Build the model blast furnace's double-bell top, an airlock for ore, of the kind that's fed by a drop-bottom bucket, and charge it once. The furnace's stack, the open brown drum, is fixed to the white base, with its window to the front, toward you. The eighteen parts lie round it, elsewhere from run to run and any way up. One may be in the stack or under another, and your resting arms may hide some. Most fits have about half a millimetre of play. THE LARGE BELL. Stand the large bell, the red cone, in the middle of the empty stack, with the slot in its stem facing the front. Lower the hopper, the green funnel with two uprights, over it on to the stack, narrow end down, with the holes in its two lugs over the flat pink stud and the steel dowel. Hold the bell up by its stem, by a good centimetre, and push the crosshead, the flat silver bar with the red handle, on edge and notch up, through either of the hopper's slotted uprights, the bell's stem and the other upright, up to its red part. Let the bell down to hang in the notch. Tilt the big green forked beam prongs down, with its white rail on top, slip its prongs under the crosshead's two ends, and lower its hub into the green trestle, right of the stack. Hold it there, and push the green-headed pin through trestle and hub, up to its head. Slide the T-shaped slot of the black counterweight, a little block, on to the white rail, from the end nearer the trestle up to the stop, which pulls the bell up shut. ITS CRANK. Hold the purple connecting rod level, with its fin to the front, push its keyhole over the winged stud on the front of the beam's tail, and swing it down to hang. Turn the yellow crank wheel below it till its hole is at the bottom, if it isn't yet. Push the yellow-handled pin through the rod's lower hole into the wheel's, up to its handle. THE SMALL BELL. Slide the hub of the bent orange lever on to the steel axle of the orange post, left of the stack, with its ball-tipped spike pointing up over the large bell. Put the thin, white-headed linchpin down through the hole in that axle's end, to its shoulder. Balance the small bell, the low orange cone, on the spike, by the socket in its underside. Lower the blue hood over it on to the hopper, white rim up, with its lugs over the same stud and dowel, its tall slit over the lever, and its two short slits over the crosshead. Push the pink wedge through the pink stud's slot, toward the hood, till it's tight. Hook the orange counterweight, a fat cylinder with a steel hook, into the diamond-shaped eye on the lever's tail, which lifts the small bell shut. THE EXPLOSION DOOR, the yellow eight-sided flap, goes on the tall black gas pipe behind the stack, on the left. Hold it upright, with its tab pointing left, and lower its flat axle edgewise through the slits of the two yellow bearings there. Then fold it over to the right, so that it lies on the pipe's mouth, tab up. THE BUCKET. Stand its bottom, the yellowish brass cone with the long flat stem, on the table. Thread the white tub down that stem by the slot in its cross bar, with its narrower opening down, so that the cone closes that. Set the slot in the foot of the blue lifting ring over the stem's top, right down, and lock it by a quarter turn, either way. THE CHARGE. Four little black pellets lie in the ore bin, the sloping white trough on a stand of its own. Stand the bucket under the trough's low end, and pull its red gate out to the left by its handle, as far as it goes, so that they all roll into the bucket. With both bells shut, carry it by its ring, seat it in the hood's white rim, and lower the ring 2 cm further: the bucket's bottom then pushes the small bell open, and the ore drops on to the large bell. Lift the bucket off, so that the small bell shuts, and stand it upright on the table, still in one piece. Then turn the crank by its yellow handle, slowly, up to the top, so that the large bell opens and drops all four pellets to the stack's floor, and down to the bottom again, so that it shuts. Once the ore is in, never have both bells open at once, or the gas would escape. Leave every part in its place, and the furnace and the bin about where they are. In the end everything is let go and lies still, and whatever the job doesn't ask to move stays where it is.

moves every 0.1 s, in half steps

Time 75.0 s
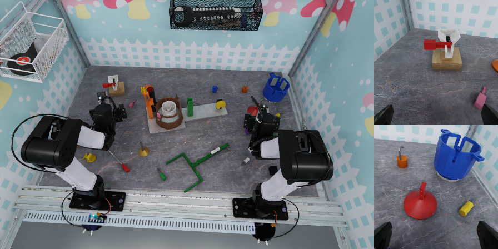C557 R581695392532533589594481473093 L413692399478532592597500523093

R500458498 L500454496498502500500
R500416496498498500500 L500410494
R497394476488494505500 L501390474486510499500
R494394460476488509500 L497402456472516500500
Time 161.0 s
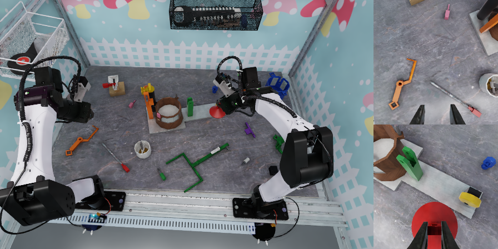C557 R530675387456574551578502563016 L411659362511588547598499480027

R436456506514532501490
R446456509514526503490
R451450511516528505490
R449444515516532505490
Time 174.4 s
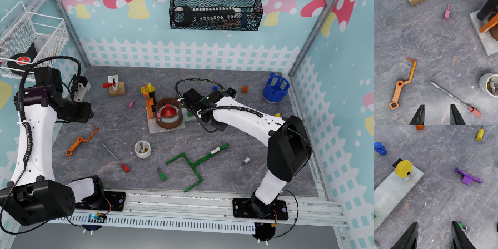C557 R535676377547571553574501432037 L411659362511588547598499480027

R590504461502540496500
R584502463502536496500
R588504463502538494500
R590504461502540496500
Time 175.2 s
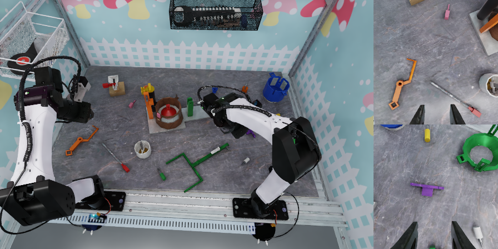C557 R560683371563571531543501410037 L411659362511588547598499480027

R582506457500536496500
R584506457500538496500
R574504460500534496500
R574510462500534496500
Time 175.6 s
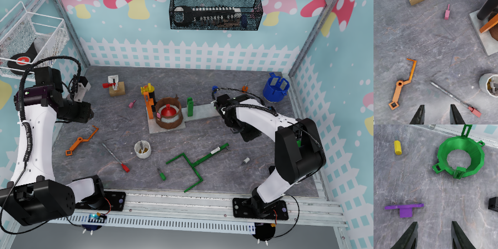C557 R573686367569570518526500403037 L411659362511588547598499480027

R570512464500532498500
R568512466500530498500
R559512473500524498500
R545510477500516498500
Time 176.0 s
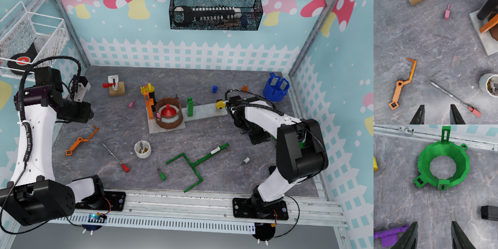C557 R584690363571570508511500401037 L411659362511588547598499480027

R539510482500512498500
R533506484498508498500
R525504487
R519502489
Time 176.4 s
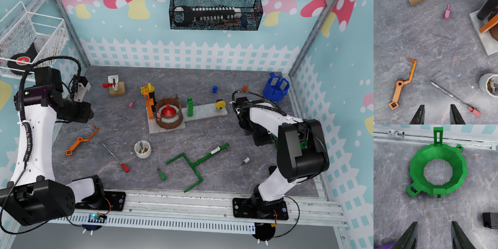C557 R589693363571570505505501400037 L411659362511588547598499480027

R517502489
R519500489
R517498489
R515496487
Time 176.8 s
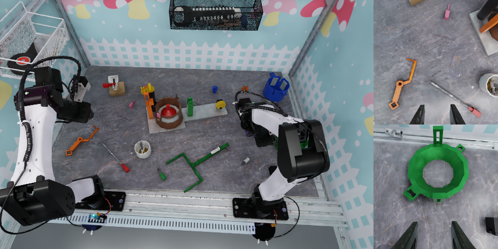C557 R591695363571571505505501400037 L411659362511588547598499480027

R513496489
R511494487
R509492487
R507490486
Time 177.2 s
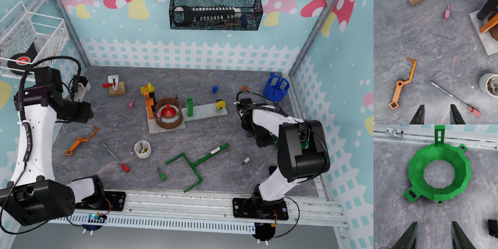C557 R591696363570571505506502400037 L411659362511588547598499480027

R507488486
R507488484496500496500
R507488484496500496500
R507488484496500496500
R507488484494502496500
R507488484494500496500
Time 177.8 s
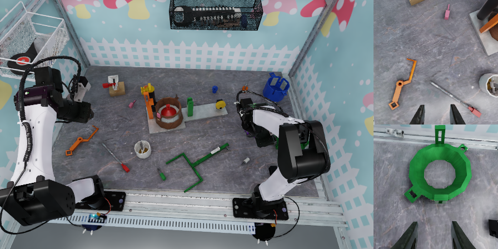C557 R591696363570571506506502400037 L411659362511588547598499480027

R507490484494500496500
R507490486496500496500
R507490486494500496500
R507492486494500496500
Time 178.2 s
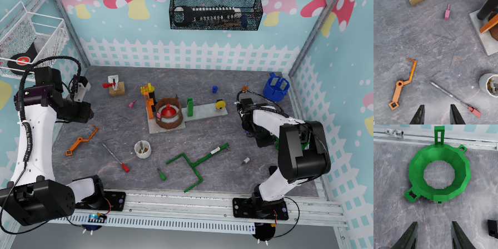C557 R591695363570571506506502400037 L411659362511588547598499480027

R507492486494500496500
R505492486494500496500
R505492486494500496500
R505492486494500496500
R505492486494500496500
R505492486494500496500
R505492488
R506494492
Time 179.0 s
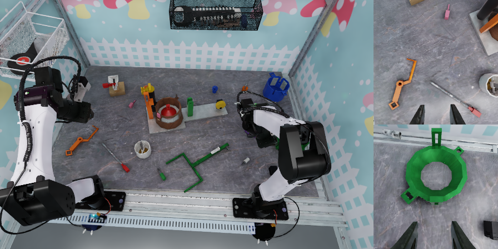C557 R592695362571570504506500400037 L411659362511588547598499480027

R504496496
R502498498
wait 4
R516512501
R526526503
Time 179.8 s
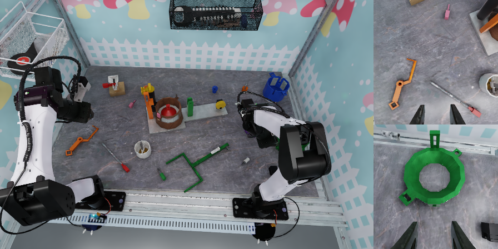C557 R593695361572570503505499400037 L411659362511588547598499480027

R530532504502502500500
R527530510
R519526517506498502500
R517524517506496500500
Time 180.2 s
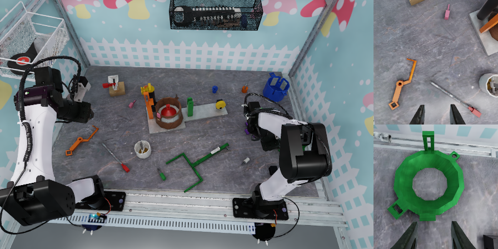C557 R598699360572570502504499400037 L411659362511588547598499480027

R511520517
R511518515
R511518515
R513520511
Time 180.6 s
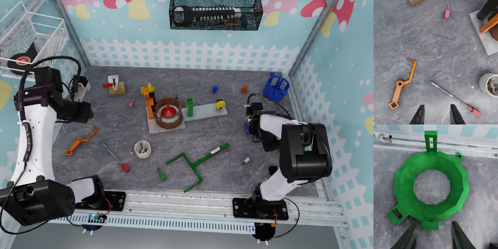C557 R600701361572570503505500400037 L411659362511588547598499480027

R513520511
R509520510
R505516510
R503514510
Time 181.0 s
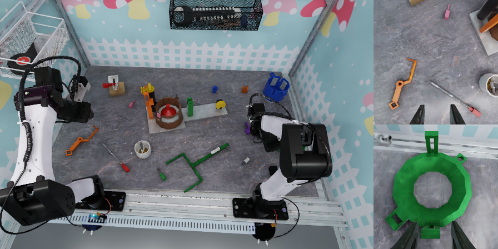C557 R601702361572569504505501400037 L411659362511588547598499480027

R500512508
R500512506
R500512506
R500512504
R500512504
R500512504
R500512504
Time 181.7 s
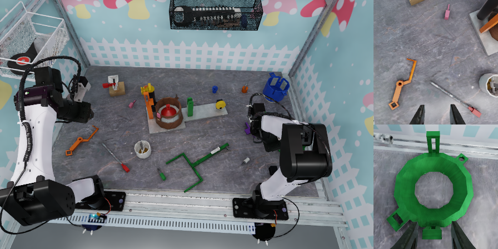C557 R601702362572569505505501400037 L411659362511588547598499480027

R500512504
R500510504
R500504504
hold
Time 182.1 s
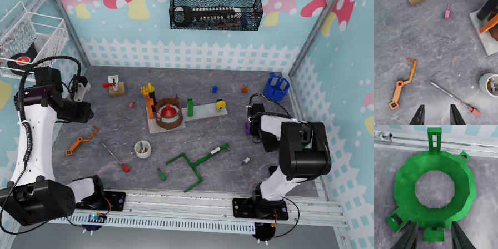C557 R601704362572569504506500400037 L411659362511588547598499480027

hold
hold
R500500500500500502463
R500500500500500502463
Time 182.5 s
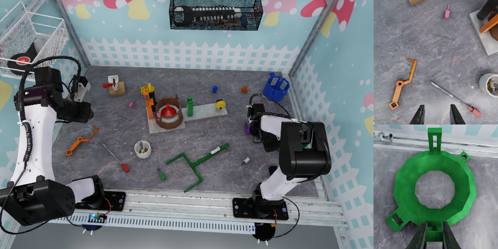C557 R601704362572569504506501400018 L411659362511588547598499480027

R500500500500500502483
R500500500500500502482
R498500500500500502482
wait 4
R498478500
R498454500
R478424509500490502490
R461394520502480502490
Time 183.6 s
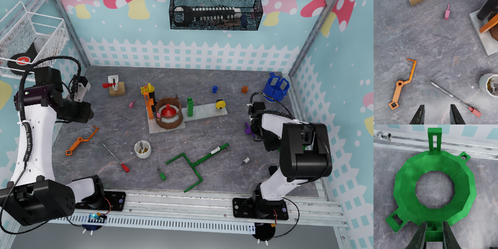C557 R600700362570571504507498400018 L411659362511588547598499480027

R438378534504468500490
R418378539502456500490
R410384533498452500490
R410386529496452500490
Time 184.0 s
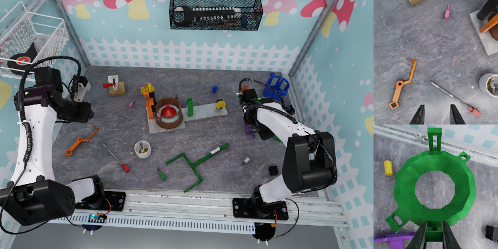C557 R586683369567572520529500404018 L411659362511588547598499480028

R412384529498452502490
R412382529498450502490
R412382529500450502490
R410380529500448502490
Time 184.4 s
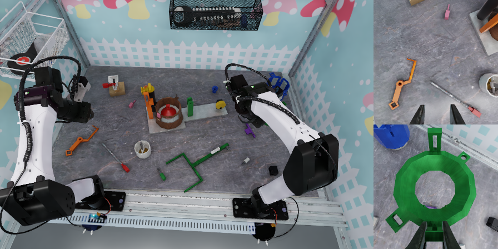C557 R570667374558573536553500415018 L411659362511588547598499480028

R408386529500448502490
R406394531498448500490
R405424527496452498490
R407446523498454498490
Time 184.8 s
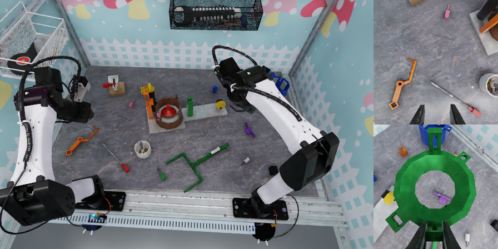C557 R554653379546574548573500431018 L411659362511588547598499480028

R419464515500462498490
R417476515504464500490
R411480517508464502490
R407482521510464505490
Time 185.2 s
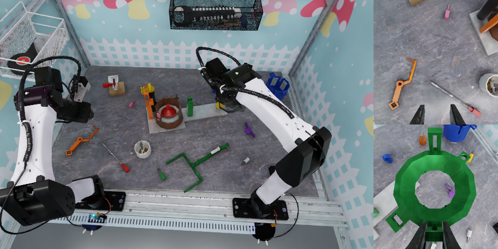C557 R542653378539575553584494447018 L411659362511588547598499480028

R401484526512464507490
R396484530515464509490
R394482530517464509490
R390482530517464511490
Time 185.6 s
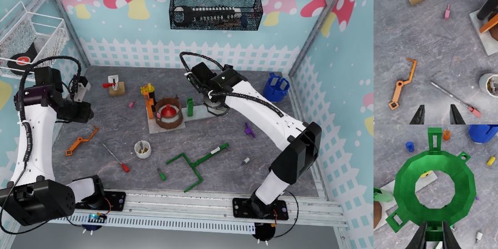C557 R528656379529576558593493463018 L411659362511588547598499480028

R388480530517464511490
R388478530517464513490
R386478531517462513490
R383476529519462515490
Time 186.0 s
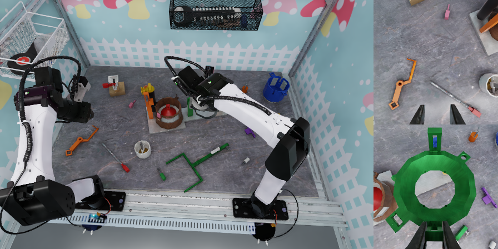C557 R515659380519576563598492480018 L411659362511588547598499480028

R381474529519462515490
R377472529517462517490
R375472529517462517490
R377470529517462517490
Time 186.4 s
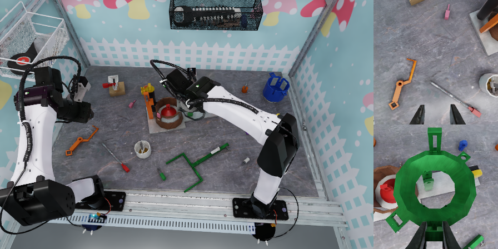C557 R501663381508575565600492498018 L411659362511588547598499480028

R381476525517464517490
R389480524517468519490
R401480522517472519490
R417482521515478519490
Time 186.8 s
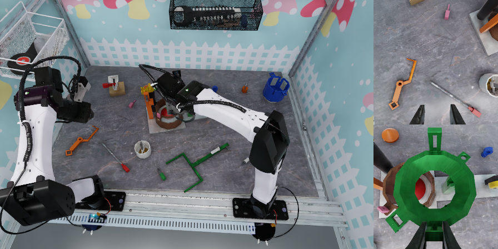C557 R490667382498575566599492512018 L411659362511588547598499480028

R431482516515484519490
R443486513513488519490
R449488511513490517490
R454490509511492517490
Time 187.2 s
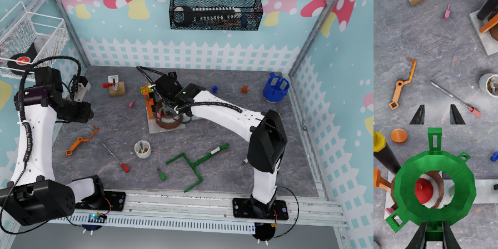C557 R486669383495574567598493516018 L411659362511588547598499480028

R456490509511494517490
R458490508511494517490
R460488508511496517490
R460486508511496517490
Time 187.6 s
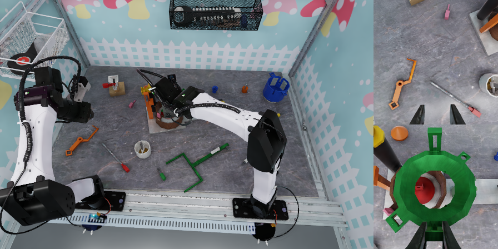C557 R486672383494574567598493517018 L411659362511588547598499480028

R460484508511496517490
R462480508511496517490
R462476508511496515490
R462474508511496515490
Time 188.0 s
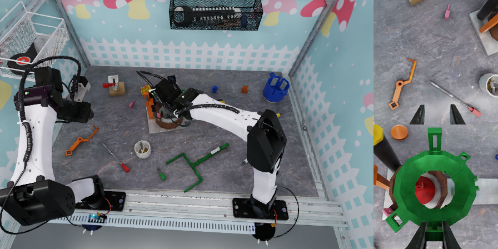C557 R486673383494574567598493517018 L411659362511588547598499480028

R462472508511496517490
R464470508511496517490
R464470508511496517490
R464470506511496515490
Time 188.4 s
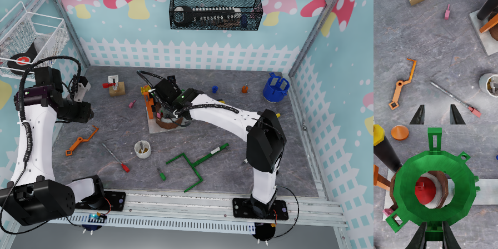C557 R485673383494574567598493517018 L411659362511588547598499480028

R466470506511496515490
R466470506511496515490
R466470506511496515490
R466470506511496515490
R466470506511496515490
R470472508509496516490
R478476507509498512490
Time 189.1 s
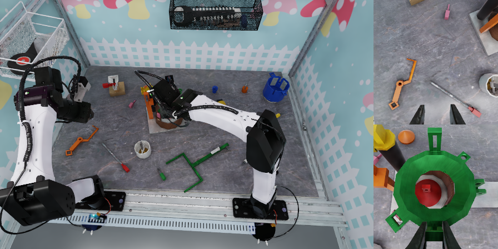C557 R482672383490572569598496518018 L411659362511588547598499480028

R486480507507500510490
R492484504504500508490
R494484504504500506490
R494486504504500506490
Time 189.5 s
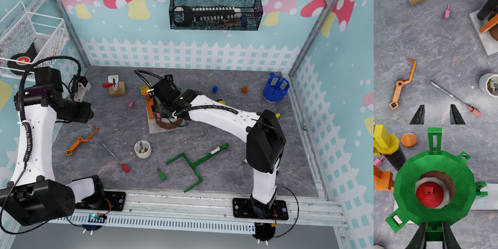C557 R482671383489571569598497518018 L411659362511588547598499480028

R496486504
R496486502
R496486502
R496488502
R496486502
R496486502
R496486502
R496486502
R496486502
R496488502
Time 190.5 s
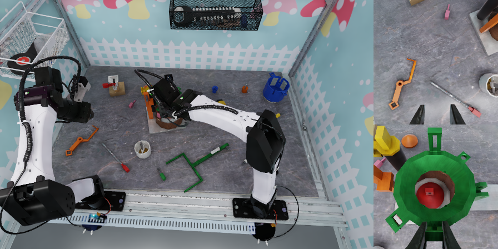C557 R481671384489571570598498518018 L411659362511588547598499480028

R498488502
R498490500
R500490500
R500490500
R500490500
R500490500
R500490500
R500490500
R500490500
R500490500
R500492500
R500492500
R498498500
R496506500
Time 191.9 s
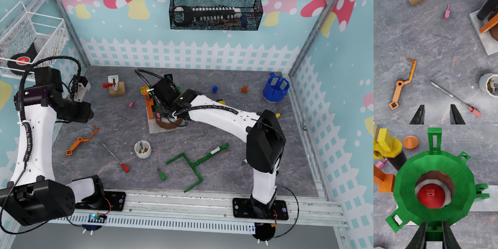C557 R481670384488570570598499518018 L411659362511588547598499480028

R494512498
R494520498
R494520498
R494520500
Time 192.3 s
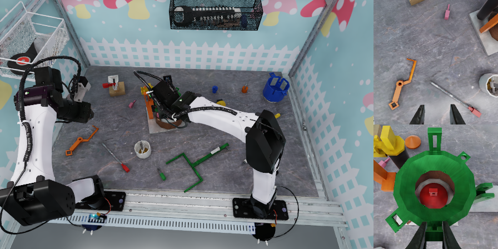C557 R480672383487570571598499519018 L411659362511588547598499480028

R494524502500500502490
R496528502
R498526502
R498516502
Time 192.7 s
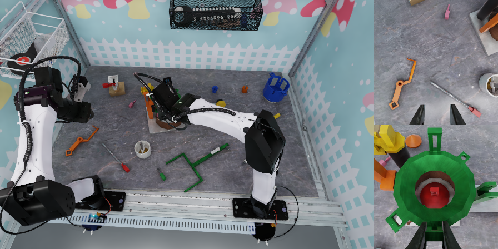C557 R479673383486569571598500520018 L411659362511588547598499480028

R496512502
R498512502
R500514502
R500514500
R500514500
R500514500
R500514500
R500514500
R500514500
R500514500
R500514500
R502520502
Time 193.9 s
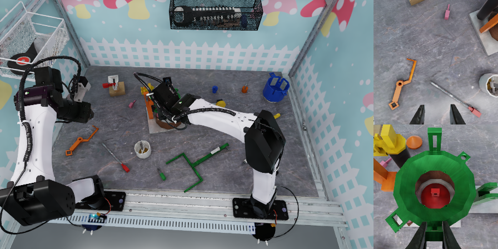C557 R479673384486569571598500520018 L411659362511588547598499480028

R504524504
R504524506498502498490
R502516506
R500510508
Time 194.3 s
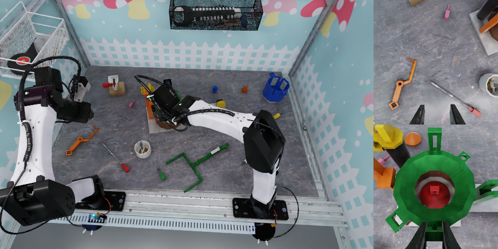C557 R479676383486569571598500520018 L411659362511588547598499480028

R500510506
R502510506
R502510506
R502510506
R502510506
R502510506
R504510506
R502510506
R504510506
R502510506
R504510506
R502510506
R502510506
R504510506
R504510506
R502510506
R502510506
R504514508496504498490
R505516510496504498490
R504516508
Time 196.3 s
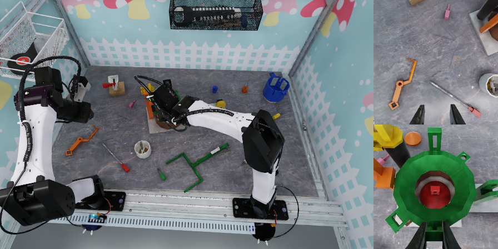C557 R479677383486570571598500520018 L411659362511588547598499480028

R502510506
R502502504
R502498502500502500490
hold
R502498504
R504498506
R504498506
R504498506
R504498506
R504498504
R502498504
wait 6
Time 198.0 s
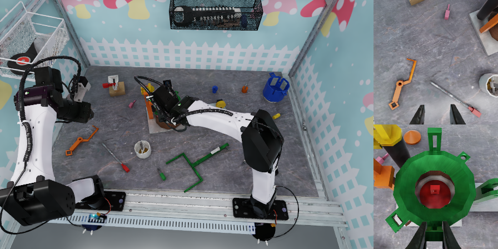C557 R479677383487570570598500519018 L411659362511588547598499480028

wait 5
R502506502
R502512500
R502518500
R502524500
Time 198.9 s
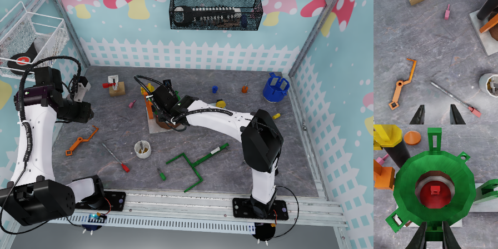C557 R479677384486570570598500519018 L411659362511588547598499480028

R502524500
R504530498
R504532498
R504530498
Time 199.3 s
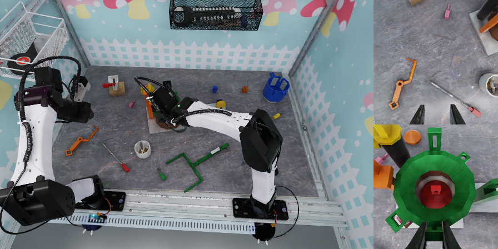C557 R478678384486570570598500519018 L411659362511588547598499480028

R504526498
R504524498
R504526498
R504526498
R504524498
R504524498
R504524498
R504526498
R504524498
R504524498
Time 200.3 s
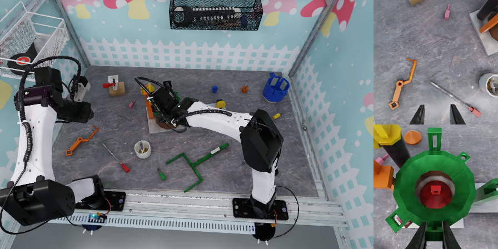C557 R479678384486569571598501519018 L411659362511588547598499480028

R504524498
R504524498
R504524498
R504516498
R504508498
R506500500
R506492500
R506482500
R506474500
R504474500
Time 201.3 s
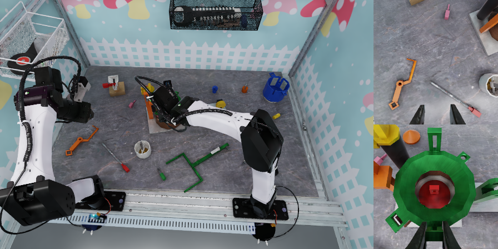C557 R479677384487570570598500519018 L411659362511588547598499480028

R502480500
R504488498
R504488498
R502488500
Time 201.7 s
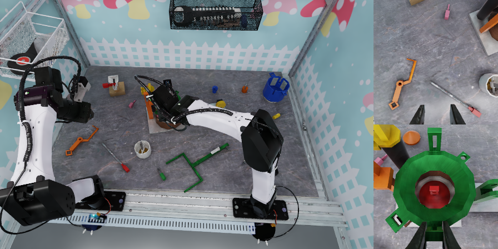C557 R479677384487570570598500519018 L411659362511588547598499480028

R502488500
R502486500
R502486500
R502486500
R500486500
R502486500
R500488500
R502488500
R500488500
R500494498
R498500498
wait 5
